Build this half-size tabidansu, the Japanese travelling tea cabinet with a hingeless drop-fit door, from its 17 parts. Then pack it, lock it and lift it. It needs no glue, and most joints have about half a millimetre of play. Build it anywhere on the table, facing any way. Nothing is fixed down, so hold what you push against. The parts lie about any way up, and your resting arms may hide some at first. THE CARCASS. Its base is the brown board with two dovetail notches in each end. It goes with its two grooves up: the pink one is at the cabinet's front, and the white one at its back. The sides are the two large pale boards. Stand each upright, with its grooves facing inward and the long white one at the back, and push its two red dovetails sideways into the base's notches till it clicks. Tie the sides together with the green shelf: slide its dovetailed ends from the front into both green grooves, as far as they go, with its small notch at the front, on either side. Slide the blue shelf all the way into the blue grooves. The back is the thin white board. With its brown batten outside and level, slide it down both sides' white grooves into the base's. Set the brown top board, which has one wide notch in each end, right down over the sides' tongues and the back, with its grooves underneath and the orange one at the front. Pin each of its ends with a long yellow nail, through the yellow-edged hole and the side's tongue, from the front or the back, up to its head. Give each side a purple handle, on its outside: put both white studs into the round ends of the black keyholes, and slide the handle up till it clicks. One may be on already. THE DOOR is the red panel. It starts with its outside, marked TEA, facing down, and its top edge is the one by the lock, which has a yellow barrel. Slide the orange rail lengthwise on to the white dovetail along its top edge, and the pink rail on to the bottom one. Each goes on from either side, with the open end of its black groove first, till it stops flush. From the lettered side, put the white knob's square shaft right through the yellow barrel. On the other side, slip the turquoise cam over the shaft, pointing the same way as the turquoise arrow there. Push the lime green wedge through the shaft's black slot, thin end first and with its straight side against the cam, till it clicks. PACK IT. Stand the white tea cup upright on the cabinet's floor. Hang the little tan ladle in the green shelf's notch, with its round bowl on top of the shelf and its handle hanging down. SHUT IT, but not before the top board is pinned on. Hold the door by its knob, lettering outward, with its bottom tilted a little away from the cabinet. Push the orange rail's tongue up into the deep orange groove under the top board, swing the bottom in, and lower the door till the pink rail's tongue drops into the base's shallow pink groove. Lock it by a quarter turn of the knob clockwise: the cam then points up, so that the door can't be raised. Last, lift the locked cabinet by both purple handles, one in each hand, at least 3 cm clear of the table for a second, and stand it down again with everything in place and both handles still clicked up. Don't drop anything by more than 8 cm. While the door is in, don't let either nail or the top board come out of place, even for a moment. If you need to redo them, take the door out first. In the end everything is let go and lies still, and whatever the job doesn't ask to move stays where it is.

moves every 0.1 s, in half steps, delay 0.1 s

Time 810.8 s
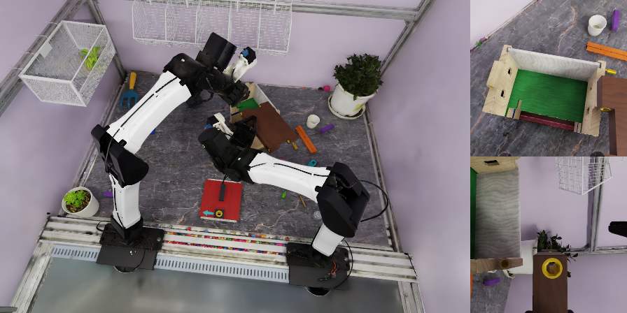C560 R519662374546510588515401503016 L510652391550572547565504424047

R459484579505502487490
R457488581504498485490
R466492588505498487490
R476496593505496489490
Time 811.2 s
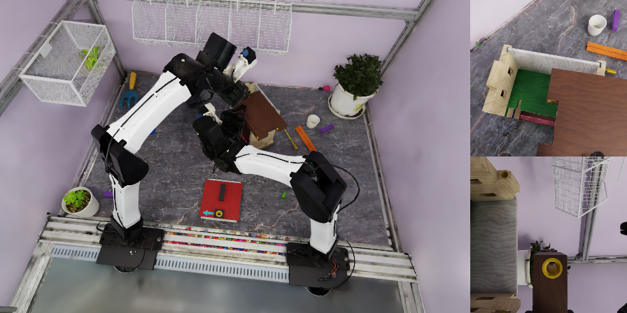C560 R512663385548505588508400502016 L510652391550572547565504424047

R486496594503496492490
R500500589501496494490
R505502580498496496490
R507506566498496496490
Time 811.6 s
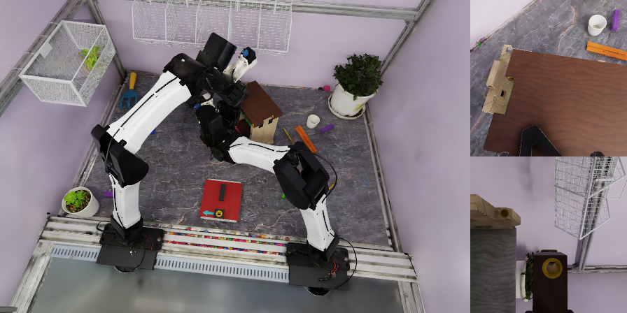C560 R511665398549503587504400501016 L510652391550572547565504424047

R510504555498496498490
R511506547500498500490
R506504534
R503502524
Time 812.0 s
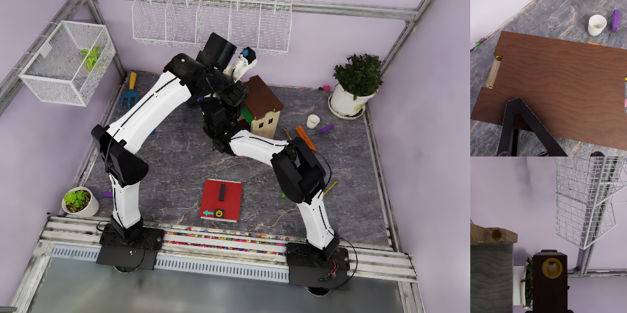C560 R513666405550503587505400500016 L510652391550572547565504424047

R498500516
R498498514
R497498512
R497500512
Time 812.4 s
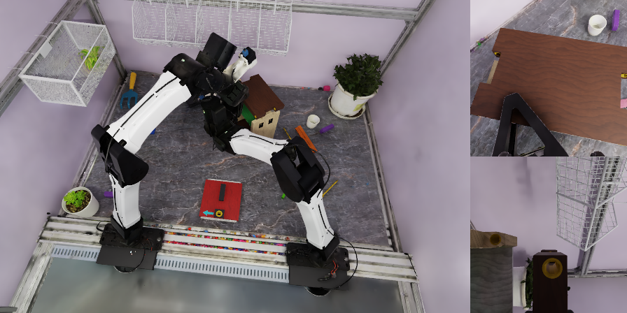C560 R513666406550503587505400500016 L510652391550572547565504424047

R499500512
R501500508
R503500506
hold
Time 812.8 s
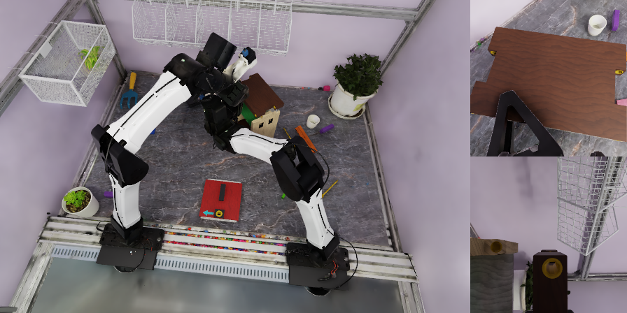C560 R513666408548503587504400501016 L510652391550572547565504424047

hold
hold
hold
L500496500498500502500
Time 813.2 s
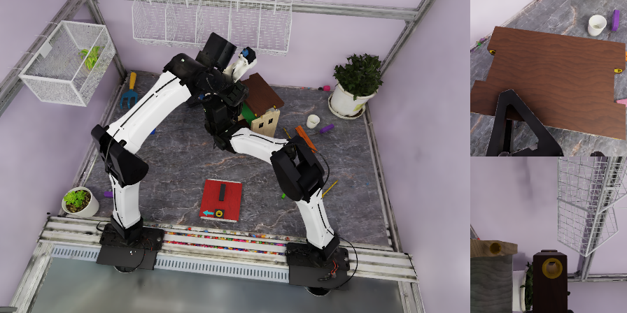C560 R513666408548503588504400501016 L510652391550572547565504424047

L500492498496500504500
L502488498496500504500
L506498497493500507500
L515516506495500507500
L524522513496502502500
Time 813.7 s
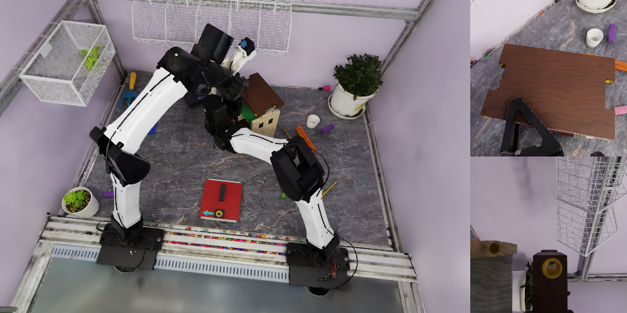C560 R513666408548503588505400501016 L510644390553569550565505424047

L511544507494500505500
L500550504493500507500
L494554501493500507500
L494526501
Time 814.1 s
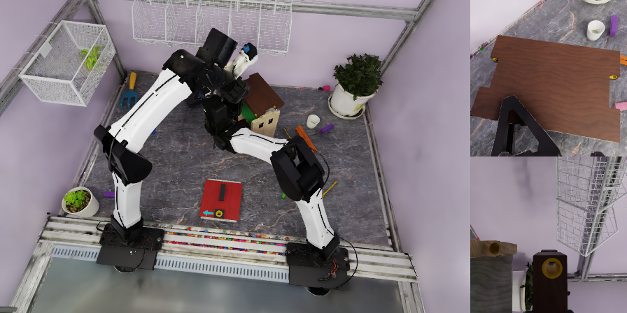C560 R513666408548503588505400501016 L511650391550573547565504424047

hold
L500484502
L500488502
L500496502
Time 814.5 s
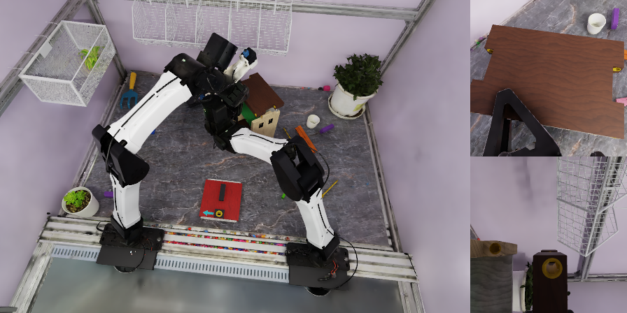C560 R513666408548503588504400501016 L510652390550573547565504424047

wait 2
L500496500498500502500
L500494500496500504500
L502490498496500504500
L504504498493500507500
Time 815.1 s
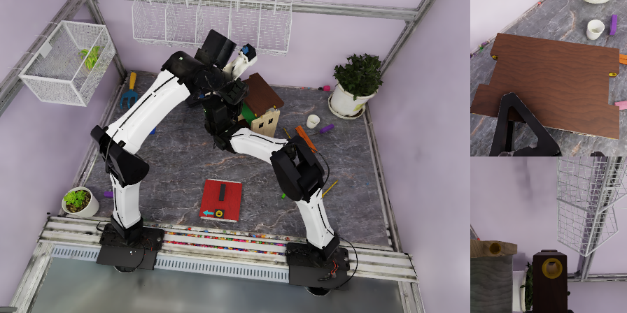C560 R513666408548503588504400501016 L510647390552570549565505424047

L513518505493500507500
L522516514496502502500
L509536509494500505500
L496552500491500507500
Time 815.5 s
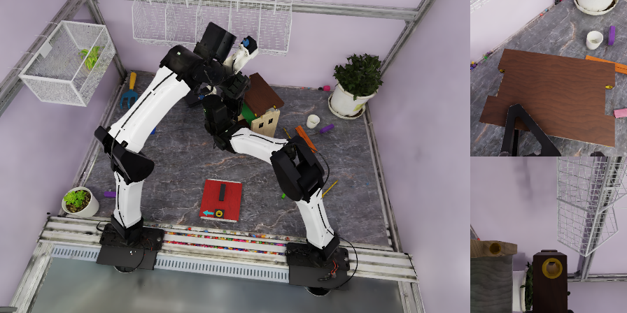C560 R513666408548503588504400501016 L511644392553569550565505424047

L490560497491500509500
L491534495494500505500
R498500504500502496490 L496500498
R497500510501506494490 L498482500506500495500
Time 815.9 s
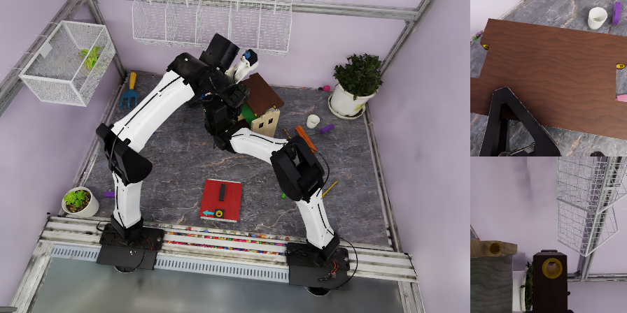C560 R513666408548503588504400501016 L510654391549575545565504424047

R497506510501506494490 L498486500
R497512510500504496490 L498494500
R499514506
R498512504
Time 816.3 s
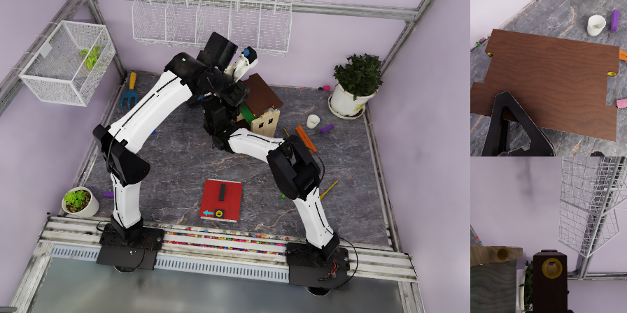C560 R512668409550502587502400501016 L510651391550572547565505424047

R498514504
R498514504
R498512504
R500508502
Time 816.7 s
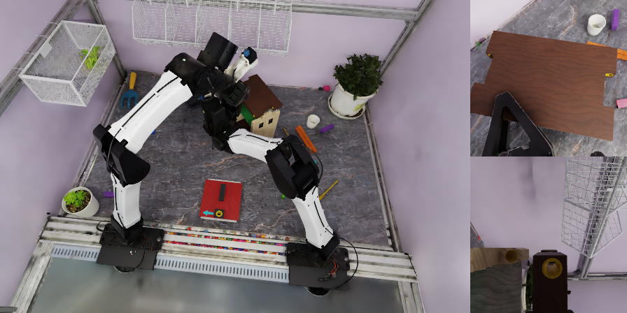C560 R512669409550501587502400500016 L510652391550573547565505424047

R500506502
R500504502
R500506502
R500506502
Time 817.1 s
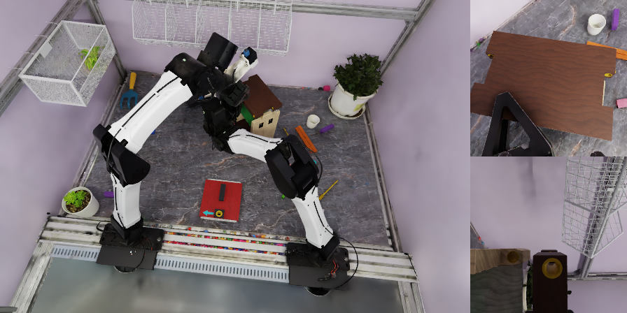C560 R512669410550501586502400500016 L510652391550573547565505424047

R500504502
hold
hold
hold
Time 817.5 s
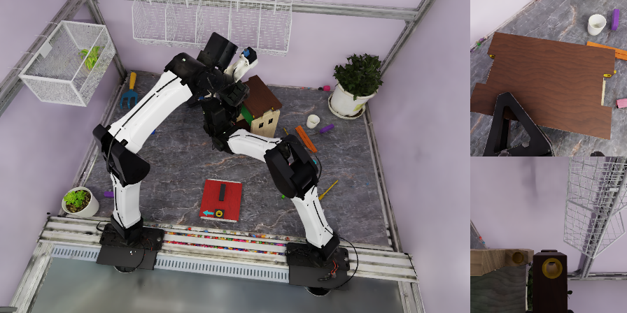C560 R512670410550501586502400500016 L510652391550573547565505424047

R500502500500500496490
R500504500
R500506500
R500510500
R502512498
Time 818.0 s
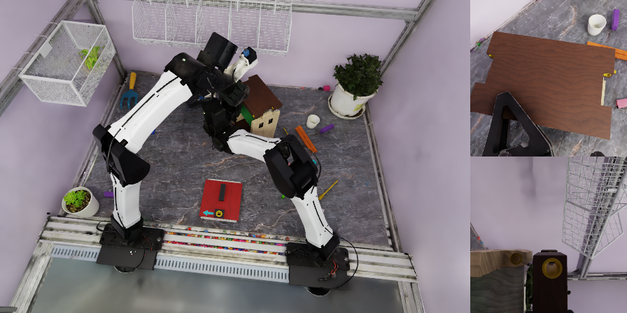C560 R512670410550501586501400500016 L510652391550573547565505424047

R502512498
R502512498
R502512498
R502514498
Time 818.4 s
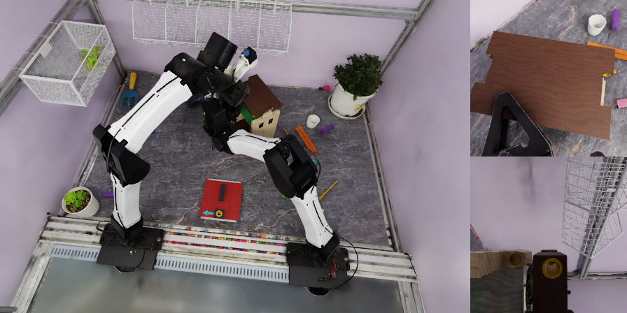C560 R512670410550500586502400499016 L510652391550573547565505424047

R502514498
R502514498
R502512498
R500506500
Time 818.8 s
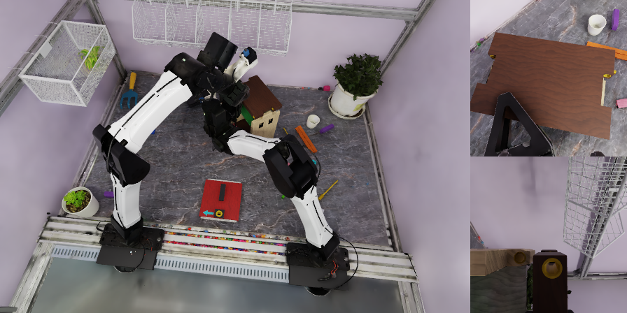C560 R512671410550501586501400500016 L510652391550573547565505424047

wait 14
R500500500
R500502502
R500504502
R500506502
R500506500
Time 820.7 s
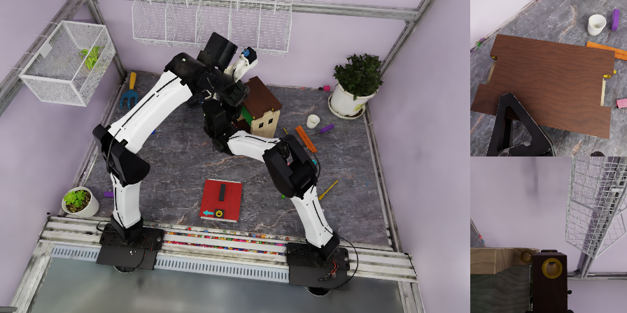C560 R513672410551501586500400501016 L510652391550573547565505424047

R502506500
R502504498
R500504498
R498506498
R496506498
R498506500
R498506500
R498506502
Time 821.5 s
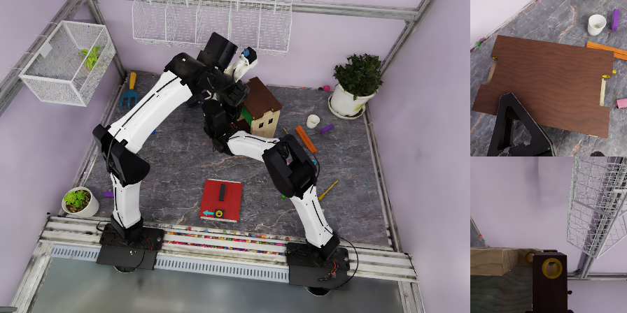C560 R513672410551501586500400501016 L510652391550573547565505424047

R500508504
R500510502
R498512500
R498514498
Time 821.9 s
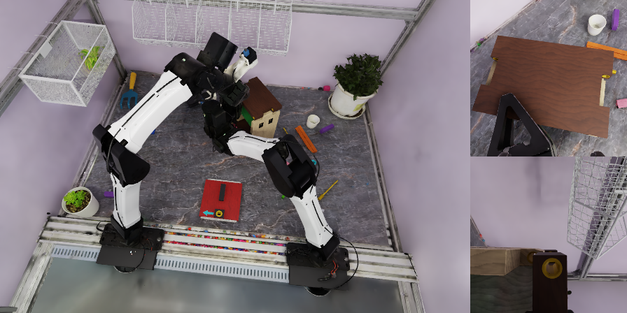C560 R513673410551501586499400502016 L510652391550573547565505424047

R498516496
R498516498
R500518498
R500518498
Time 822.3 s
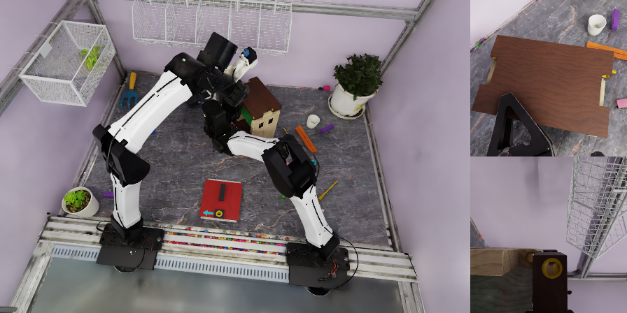C560 R513672410551501586499400501016 L510652391550573547565505424047

R500518498
R500518498
R500518498
R500518498
R500518500
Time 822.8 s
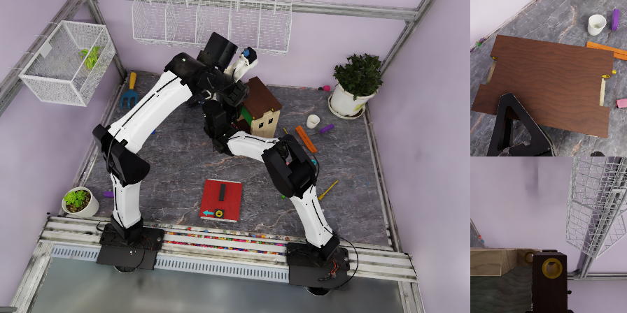C560 R513672410551500586499400501016 L510652391550573547565505424047

R500500500500500500490
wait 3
R500496500
R500492502
R500488502500502500490
R500486504500504502490
R500486504
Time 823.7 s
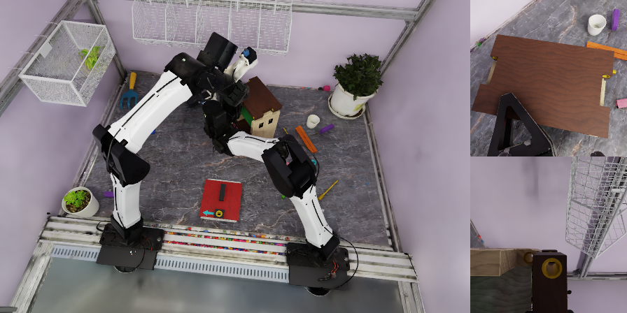C560 R513672410551500586500400500016 L510652391550573547565505424047

R500488504
R500490502
R500492502
R500490500
